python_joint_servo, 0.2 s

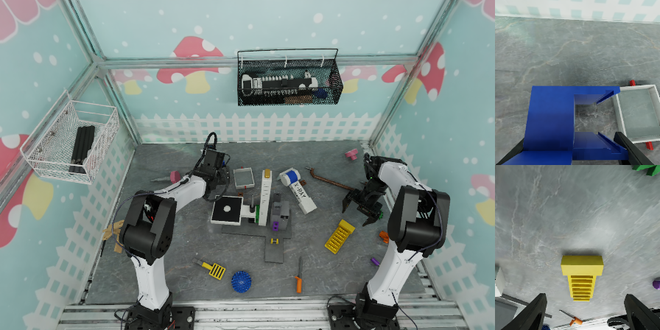R joints -12 112 83 -74 -8 30, 309 -348 70, -18 17 -97, -69 -73 0, 77. L joints -21 110 75 -12 -16 -16, 488 171 97, 70 3 -72, 4 -100 0, 79. Camera -121 48 892, 63 -1 -77, -1 -100 0
right.servo_j([-0.217, 1.954, 1.454, -1.287, -0.133, 0.523])
right.gripper.move(0.077)
left.servo_j([-0.364, 1.921, 1.301, -0.205, -0.272, -0.288])
left.gripper.move(0.079)

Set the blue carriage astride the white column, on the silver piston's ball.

left.servo_j([-0.395, 1.907, 1.232, -0.172, -0.340, -0.353])
left.gripper.move(0.038)
